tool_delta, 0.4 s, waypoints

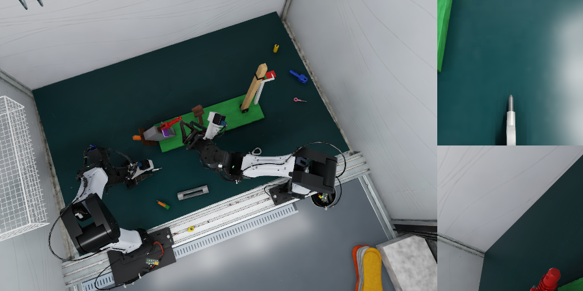R -105 886 299, -59 13 80, 50 83 25, 52. L -275 1065 166, 67 70 24, 33 0 -94, 30. Camera 1093, 0 97 25, 100 0 0

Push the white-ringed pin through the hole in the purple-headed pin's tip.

R500500500500500500499 L500499518501502500501
